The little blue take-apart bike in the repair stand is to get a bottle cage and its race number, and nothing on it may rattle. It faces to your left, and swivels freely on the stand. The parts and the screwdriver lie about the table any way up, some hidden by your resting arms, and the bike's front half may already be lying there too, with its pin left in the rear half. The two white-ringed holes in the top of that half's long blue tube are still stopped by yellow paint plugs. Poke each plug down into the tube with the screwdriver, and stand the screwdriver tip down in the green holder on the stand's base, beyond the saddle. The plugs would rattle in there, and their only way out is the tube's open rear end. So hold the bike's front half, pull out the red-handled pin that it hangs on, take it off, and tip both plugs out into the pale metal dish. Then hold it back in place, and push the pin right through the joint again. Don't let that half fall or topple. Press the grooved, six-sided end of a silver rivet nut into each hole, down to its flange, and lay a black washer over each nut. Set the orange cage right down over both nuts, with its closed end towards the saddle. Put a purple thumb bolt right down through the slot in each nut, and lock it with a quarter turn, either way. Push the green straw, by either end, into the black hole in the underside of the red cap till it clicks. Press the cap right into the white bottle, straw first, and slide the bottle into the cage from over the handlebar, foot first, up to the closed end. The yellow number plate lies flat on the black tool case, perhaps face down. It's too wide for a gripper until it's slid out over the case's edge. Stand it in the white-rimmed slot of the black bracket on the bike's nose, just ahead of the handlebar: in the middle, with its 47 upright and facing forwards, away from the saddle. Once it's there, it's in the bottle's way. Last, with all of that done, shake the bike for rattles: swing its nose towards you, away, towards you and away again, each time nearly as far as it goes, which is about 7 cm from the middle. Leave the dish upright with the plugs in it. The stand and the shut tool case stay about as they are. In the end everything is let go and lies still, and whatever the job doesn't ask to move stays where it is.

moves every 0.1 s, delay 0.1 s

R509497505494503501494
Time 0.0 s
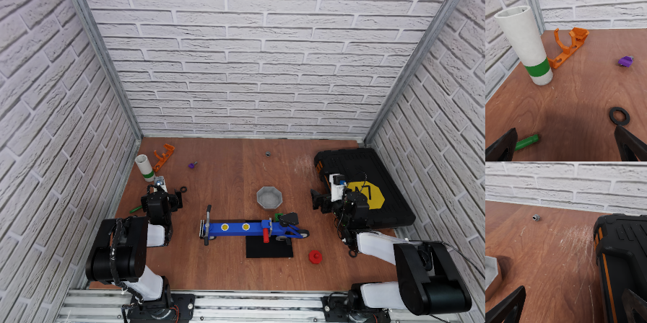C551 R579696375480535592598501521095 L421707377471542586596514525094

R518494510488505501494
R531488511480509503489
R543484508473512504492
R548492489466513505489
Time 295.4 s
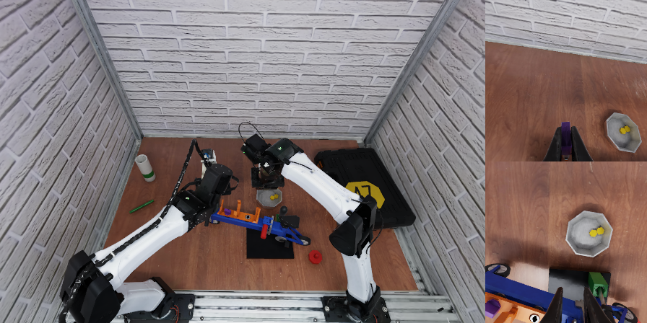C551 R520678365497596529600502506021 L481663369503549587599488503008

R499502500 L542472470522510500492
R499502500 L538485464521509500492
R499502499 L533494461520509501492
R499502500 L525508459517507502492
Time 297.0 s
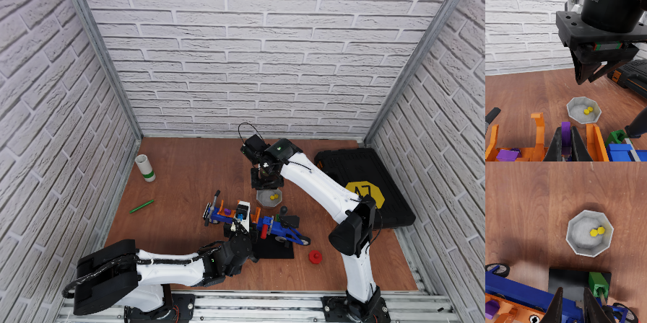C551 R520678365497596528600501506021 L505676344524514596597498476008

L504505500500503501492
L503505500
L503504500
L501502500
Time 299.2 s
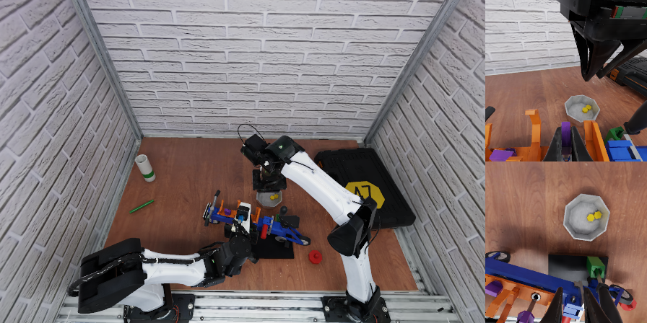C551 R521675359499598522600501503021 L506678344526515595597499474009

R498499495
R498499496
R499499497
hold
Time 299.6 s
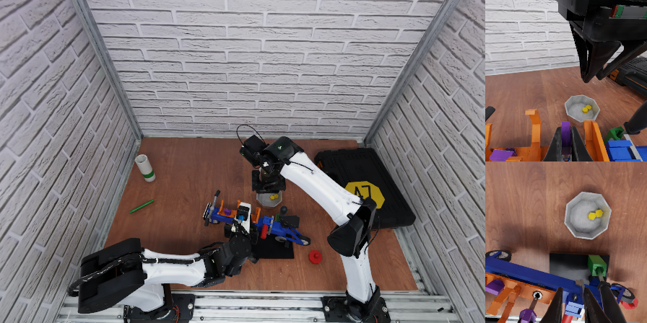C551 R520675358499598522600501502021 L506678344526515595597499474009

hold
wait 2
L500501500
L500502500
L500504500
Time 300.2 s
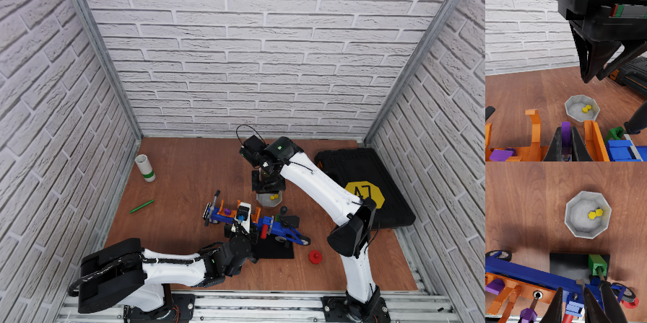C551 R520675358499598522600501502021 L506679344526515595597499474009

L500505500
L500505500
L500505500
L500505500
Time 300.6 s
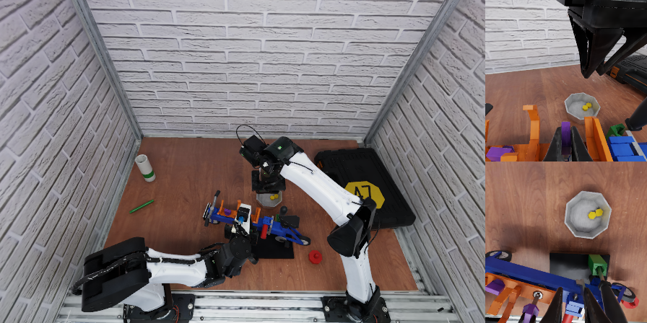C551 R520675358499598522600501502021 L506681344526515595596499473009

L500505500
L500502500
hold
hold
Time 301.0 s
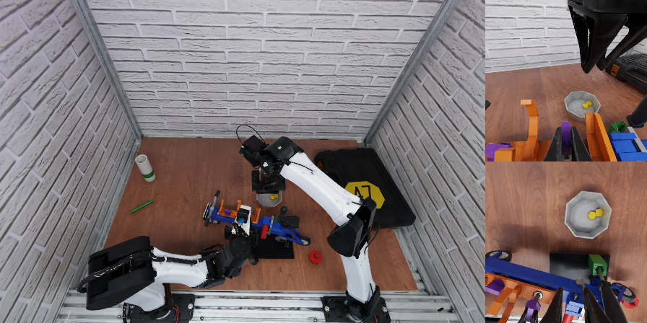C551 R520675358499598522600501502021 L506682344526515595596500473009

hold
hold
hold
L500502500
L500504500
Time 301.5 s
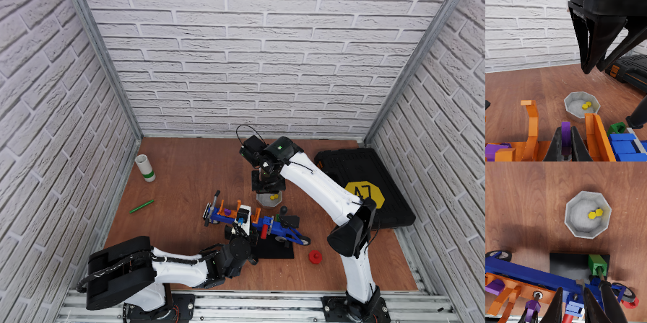C551 R520675358499598522600501502021 L506682344527515595596499473009

L499507500
L499507500
L500504500500500499514
L500502500500500499509
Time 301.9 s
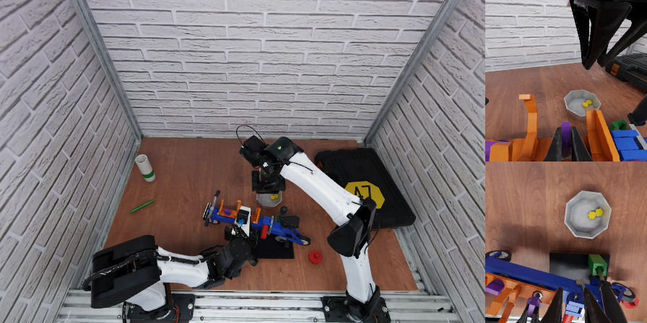C551 R520675358499598521600501502021 L506684344527515595596499473010

L500500500500500500507
hold
hold
hold
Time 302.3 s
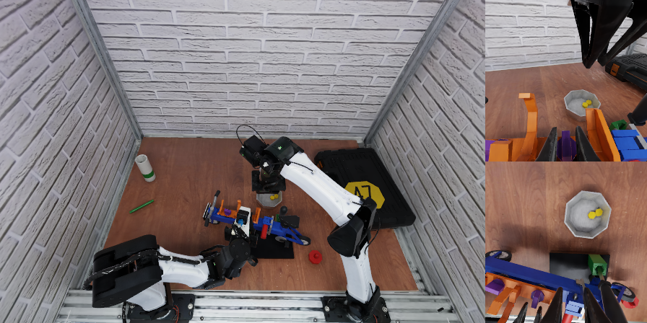C551 R521675358499598522600501502021 L506684344527515595596499473017

hold
L497499491
L495498481
L491494476
L489489478
L487489485500497499500
L484488486499496501500
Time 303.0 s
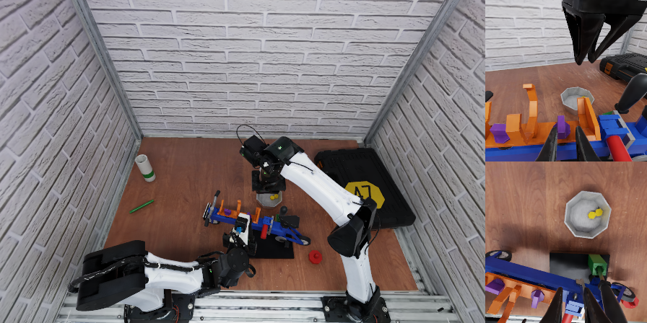C551 R521675358499598522600501502021 L505681336529514595596498471017

L483486485499497502500
L486489489499497502500
L490494495500497502500
L494500500500497503500
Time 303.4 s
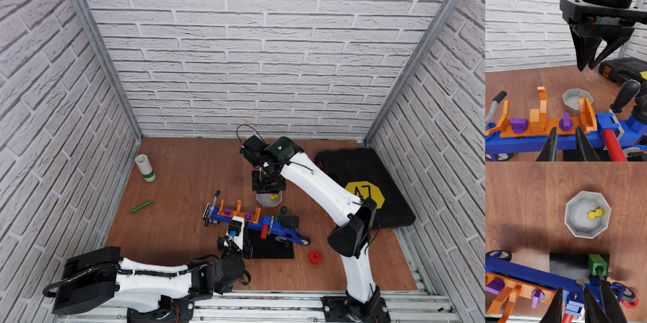C551 R521675358499598522600501502021 L502677333529514595596497471017

L497499500500498502500
L498498500
L498498500
L499496500
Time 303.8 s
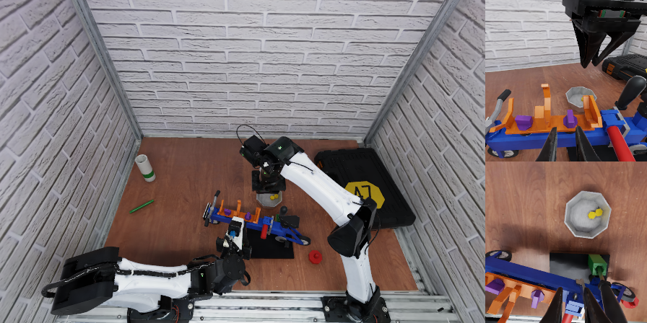C551 R521675358499598522600501502021 L501678333527515595596500473017

L500496500
L501495500
L501495500
L501496500
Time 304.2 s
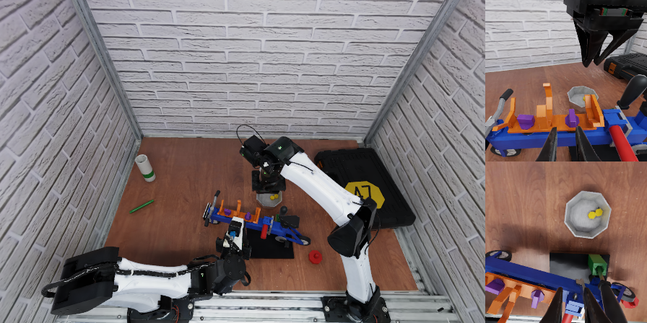C551 R521675358499598522600501502021 L501678333526515595596500474017

L501498500
hold
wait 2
R494502495500504500500
R488503489501507500500
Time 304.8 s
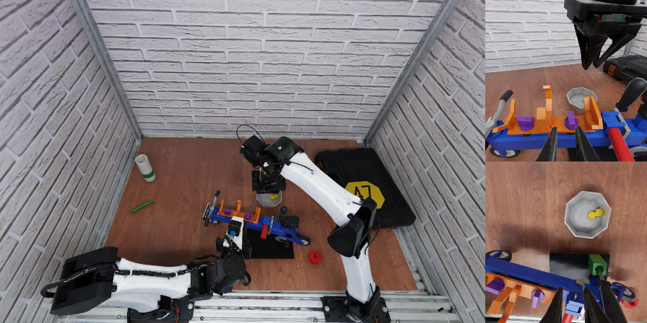C551 R520675358499598522600501501021 L501677333526515595596499474017

R479506480503512499500
R472508475504516498500
R472512473504520497500
R475516477503521497500
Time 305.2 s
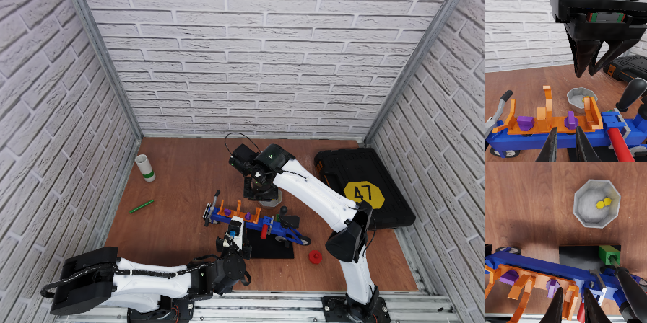C551 R513675350500597524600502494021 L501677333526515595596499474017

R483517488502518497500
R491522494497514498500
R495523497494511499500
R496522497493507499500
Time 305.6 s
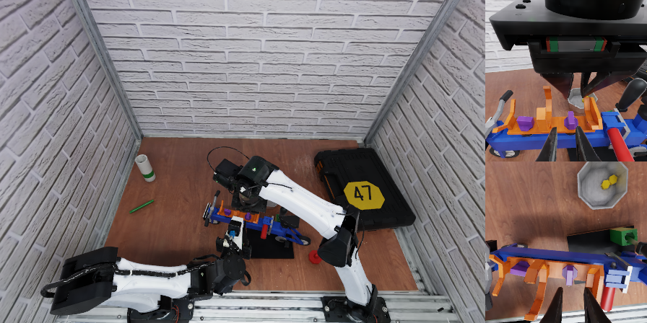C551 R507677343503597524598501481021 L501677333526515595596499474017

R496526496490505499500
R497529497490503498500
R498529498490502498500
R498526500491502499500
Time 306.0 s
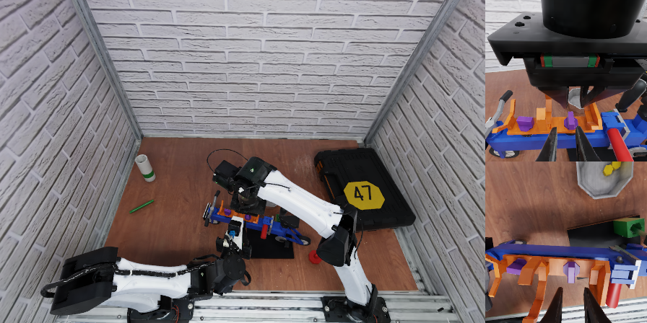C551 R507681341503599516597501478021 L501677333526514595596499474017

R497524502493502500500
R497523503494501500500
R497523503494501499500
R496520504495501500500
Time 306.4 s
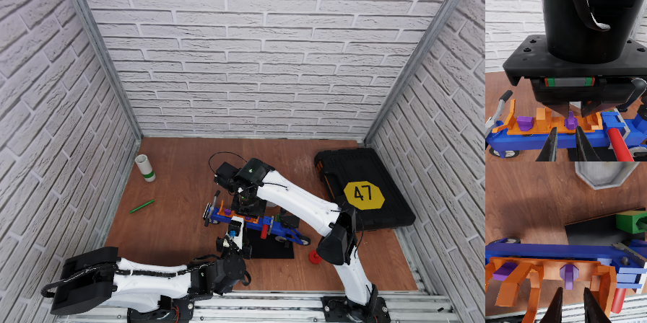C551 R507685340502599511597500476021 L501677333526515595596499474017

R497517504496500499500
R498517504497500498500
R498515504497500498500
R499515504497500498500
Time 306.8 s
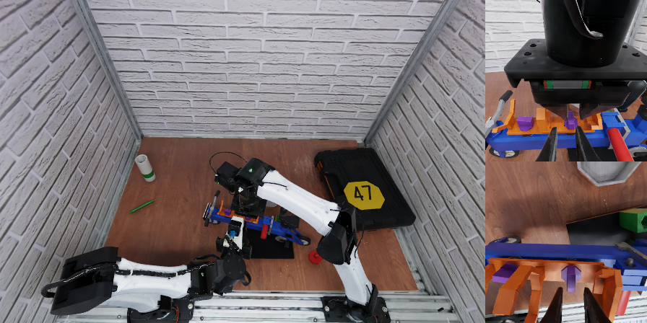C551 R506685341501599510597502476021 L501677333526515595596499474017

R499515504497500498500
R499515504498500497500
R499513504498500498500
R499508502
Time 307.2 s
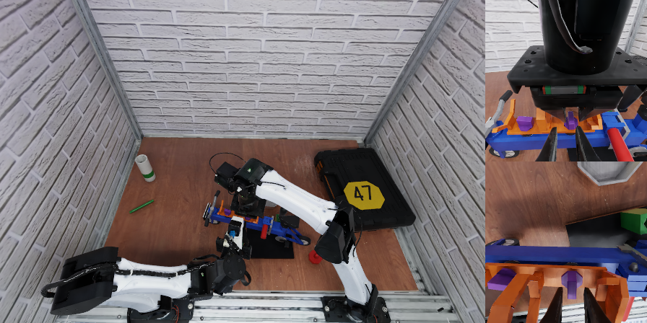C551 R506689341503600508597499476021 L501677333526515595596499474017

R500502501
hold
hold
R500497500
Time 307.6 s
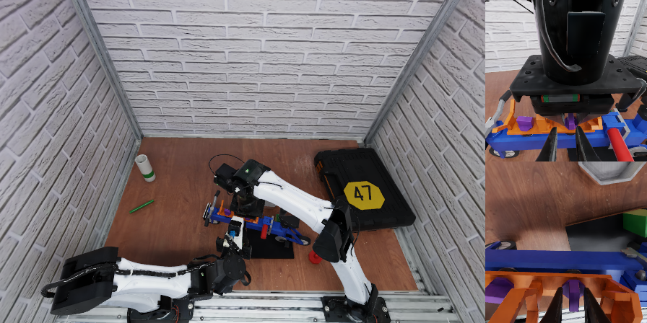C551 R506690342503600507597499476021 L501677333526515595596499474017

R500497500
R500497500
R500497500
R500497500
R500497500
R500497500
R500497500500500500495
R500498500500500500495
R500498500500500500494
R501500499500500500494
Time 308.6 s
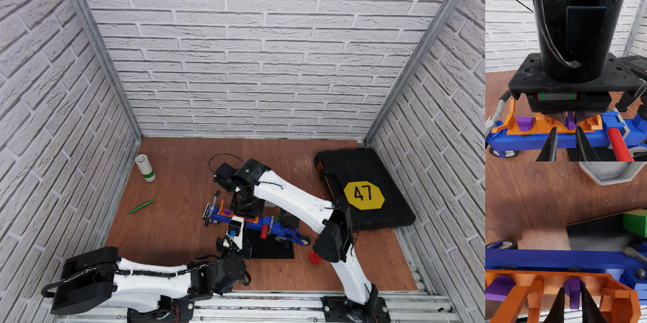C551 R506689342503600508597499476016 L501677333526515595596499474017

R501500499500500500494
R501500500500500500495
R501500500500500500495
R500500500500500500495
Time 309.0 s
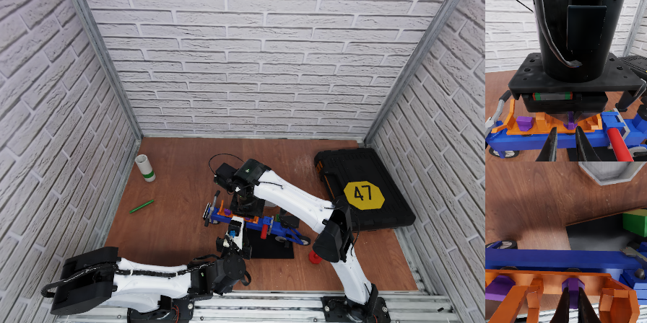C551 R506689342503600508597499476008 L501677333526515595596499473017

R500500500500500500495
R500500500500500500507
R500501500
R500502500
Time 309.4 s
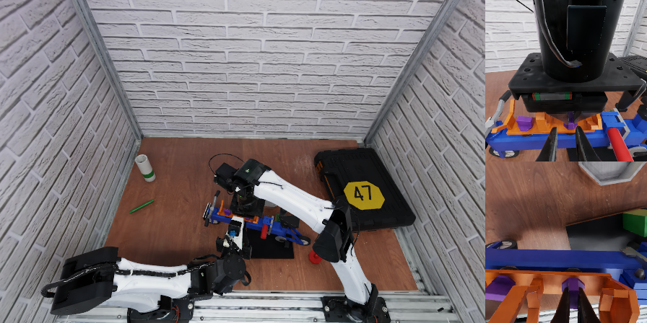C551 R506689342503600508597499476008 L501677333526515595596499473017

R500502500500494500500
R500502500500488500500
R500502500500482500500
R500502500500480500500
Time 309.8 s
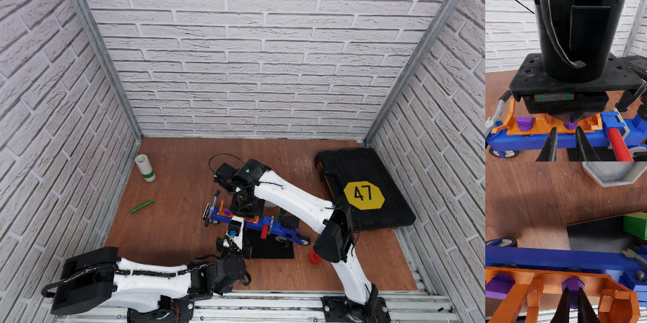C551 R506689342502600508599499484008 L501677333526515595596499473017

R500502500500478499500
R500502500500478499500
R500502500500477500500
R500502500499477500500
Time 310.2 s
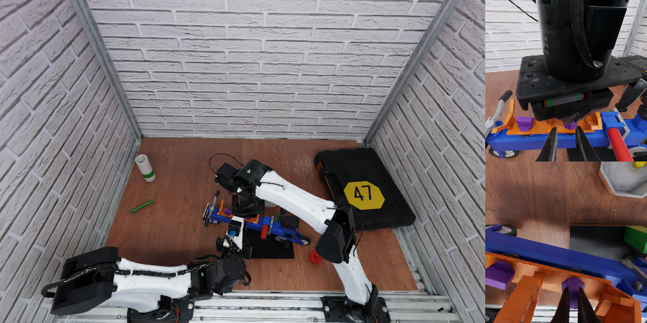C551 R506689341501600508600499505008 L501677333526515595596499473017

R500502500499483500500
R500502500500490500500
R500502500500495500500
hold
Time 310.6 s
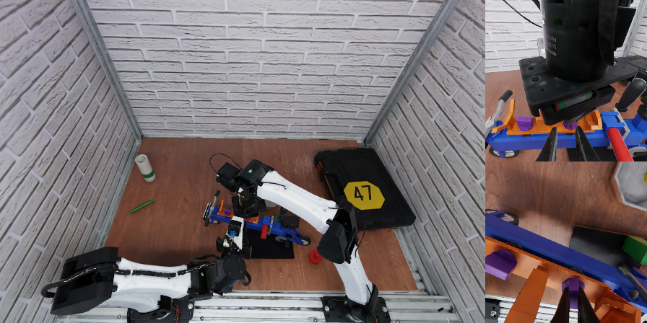C551 R506689341499600508598499518008 L501677333526515595596499473017

hold
hold
R500501500500492500500
R500501500500486500500
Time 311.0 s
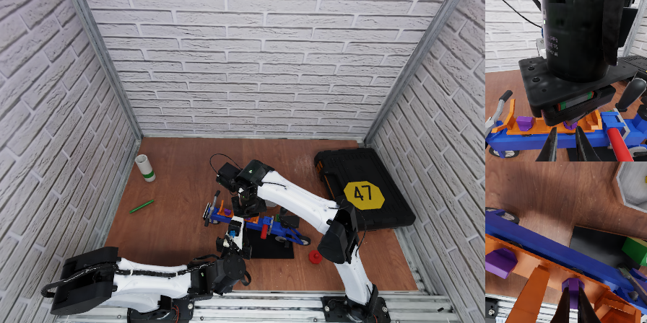C551 R506689341499600508598500520008 L501677333526515595596499473017

R500501500499475499500
R500501500499466499500
R500500500499459499500
R499500500499454500500
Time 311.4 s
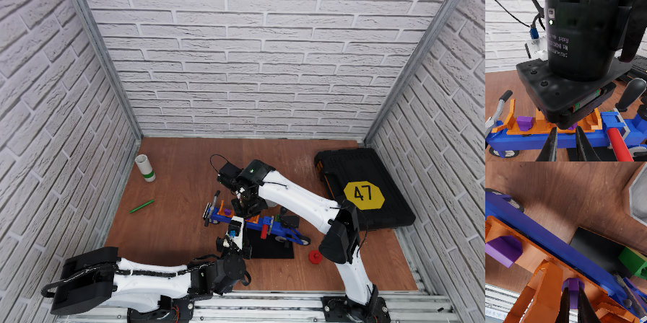C551 R506689341497600506588500547009 L501677333526515595596499473017

R499500500500451500500
R499500500500449500500
R498500500500452500500
R498500499499455500500
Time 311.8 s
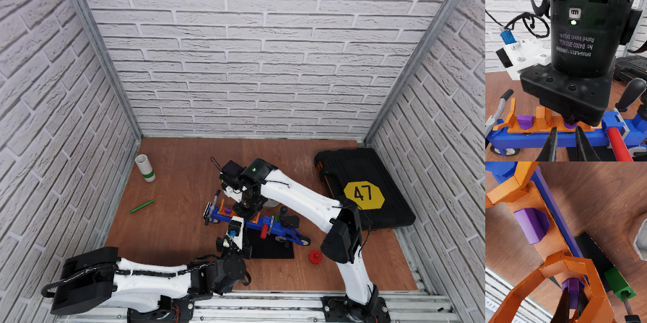C551 R507689342495600504563500578009 L501677333526515595596499473017

R499500499499459500500
R499499499499461500500
R499499499499473500500
R499500499499483500500
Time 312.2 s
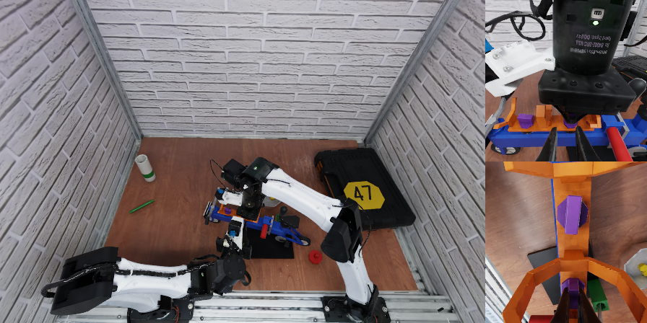C551 R507689342494600502524500597009 L501677333526515595596499473017

R498500499499492500500
R498500499499496500500
hold
hold
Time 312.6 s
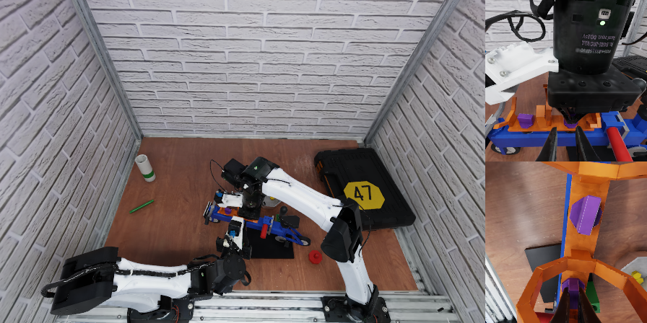C551 R507689342494600502518500598009 L501677333526515595596499473017

hold
hold
R498501499
R498501499
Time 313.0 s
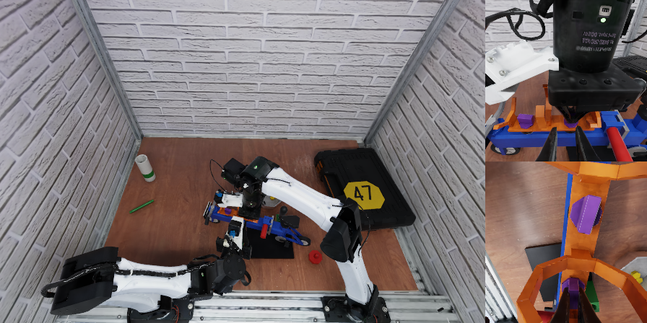C551 R507689342494600501517500599009 L501677333526515595596499473017

hold
hold
hold
hold
R499500500500500500514 L495489492499500497500
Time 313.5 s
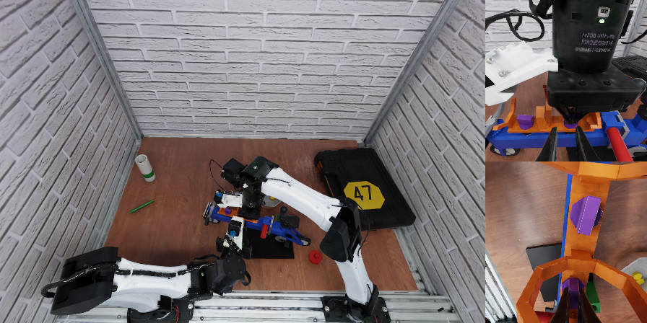C551 R507689342494600500517501599009 L501677333526515595596499473017

R499500501500500500509 L491479484498500495500
R500485500501500502500 L480460479495500493500
R501471500502500502500 L469449481493499494500
R505457500506499509500 L457455502487498507500
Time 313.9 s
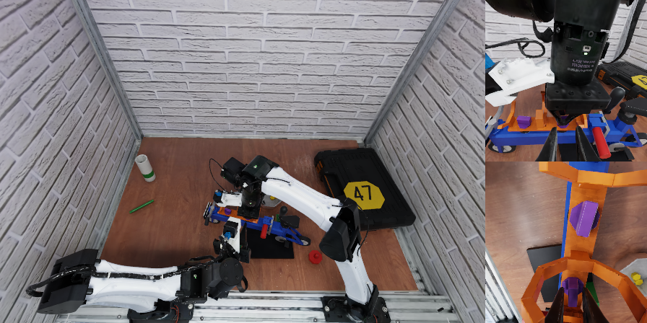C551 R506685342491600501517500599018 L499663327532514594594486470017

R510452499509499515500 L451469521482499522500
R534461491508492518504 L446493533476501535506
R550461490508485523500 L447510530470507540506
R554463481512475522507 L449528523465513540505
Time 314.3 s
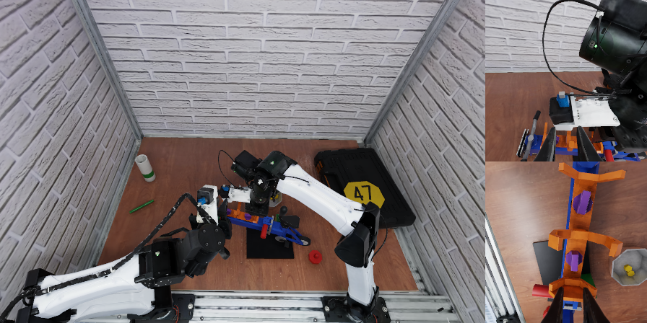C551 R516676339480598503514500599021 L481646339521532592598493480023

R546465473518467519505 L452536519462517538500
R535478461521461509506 L454544515460521532500
R531488454522458500500 L456545512460523526500
R532504458521460490500 L459548510463525520500
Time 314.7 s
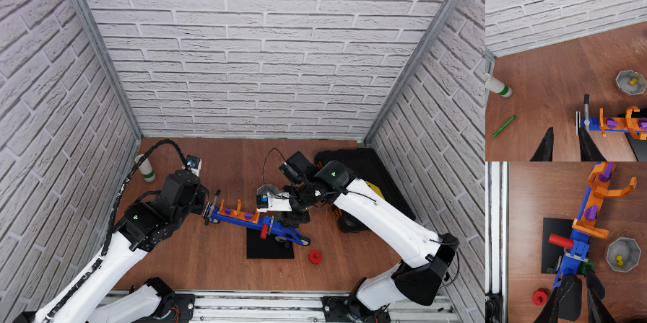C551 R533667328465593509485485598029 L460654351506568573596517477024

R535515461521463483500 L462548509467525515500
R540529469520467475505 L463547508472524511500
R543536476519471471505 L463544511476523509500
R545542486519474468500 L462545511478522508500
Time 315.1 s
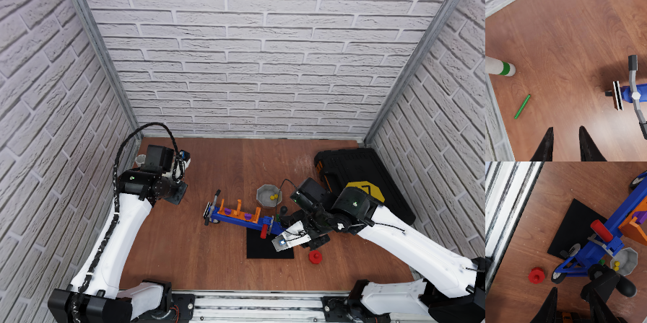C551 R541672316476596513451476584032 L446669356502588548590520460024

R545546493519476467500 L460545512480521508500
R545551500520477467500 L458545510482521507500
R544554505521477468500 L457545510483520507500
R541556510521478471500 L454544509485520506500
